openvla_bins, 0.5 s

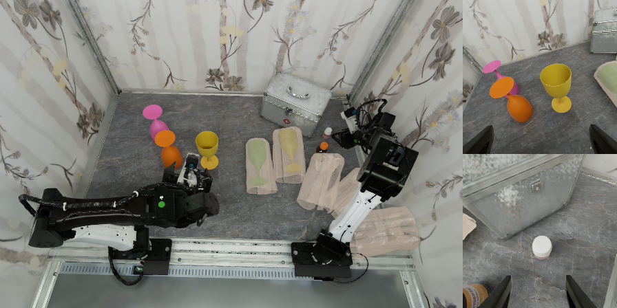R 443 -82 1078, -37 -22 90, 88 -38 27, 50. L -126 46 796, 3 -61 79, 96 23 14, 94. Camera 951, 1 -53 -85

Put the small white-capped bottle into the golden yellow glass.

123 120 151 128 128 128 136 128 128 128 128 128 128 254
